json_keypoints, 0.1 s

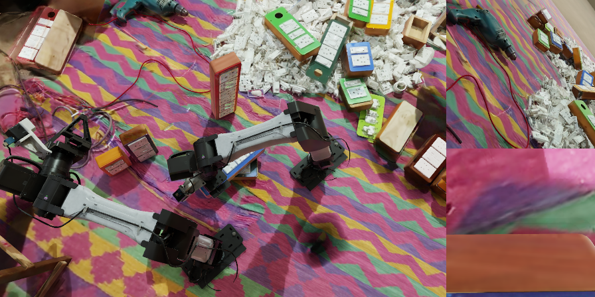R 177 101 84, 2 4 -100, 100 1 2, 94. L 430 294 342, 67 -71 -23, -41 -60 68, 93. Camera -26 212 1073, 24 -20 -95, -65 -76 0
{"right": {"points": [174.9, 97.0, 204.0, 120.3, 100.9, 82.9, 234.5, 101.9, 85.3]}, "left": {"points": [349.8, 378.6, 369.0, 406.9, 259.5, 380.3, 453.1, 327.6, 303.4]}}

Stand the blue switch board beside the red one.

{"right": {"points": [174.4, 99.3, 194.2, 117.7, 99.4, 73.9, 232.3, 100.5, 74.5]}, "left": {"points": [349.8, 378.6, 368.7, 406.5, 258.9, 380.6, 453.4, 328.2, 302.3]}}
